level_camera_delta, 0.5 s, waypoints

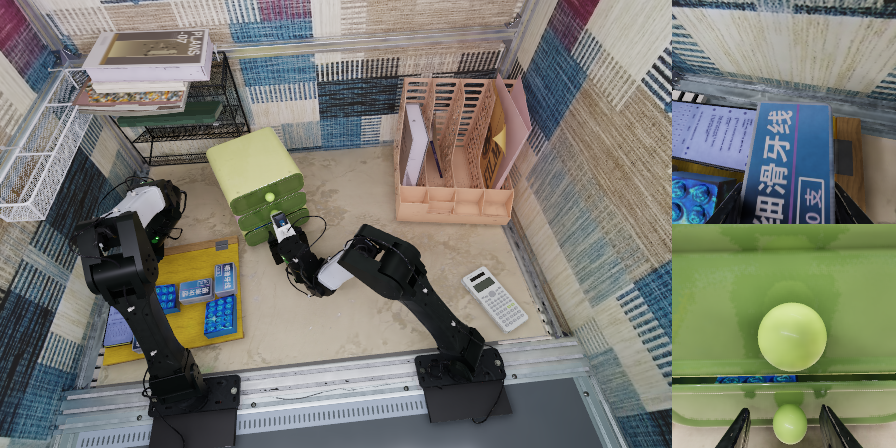R -180 852 539, -46 26 85, 88 1 48, 46. L -538 813 429, -66 68 -32, -32 13 94, 55. Camera 901, -2 84 55, 100 2 0

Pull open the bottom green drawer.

R500510501499499497499 L500499500500501501460
